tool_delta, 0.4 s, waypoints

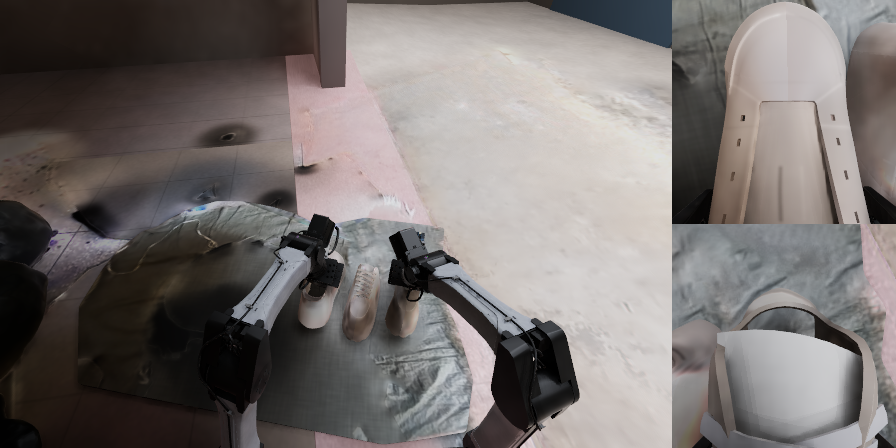R 207 708 466, 15 85 50, 96 -1 -27, 70. L -46 708 474, 9 93 35, 96 1 -27, 85. Camera 856, 0 72 69, 100 0 0

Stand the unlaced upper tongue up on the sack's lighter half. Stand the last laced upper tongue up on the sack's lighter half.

R493499513501500500496 L495500515499500500496
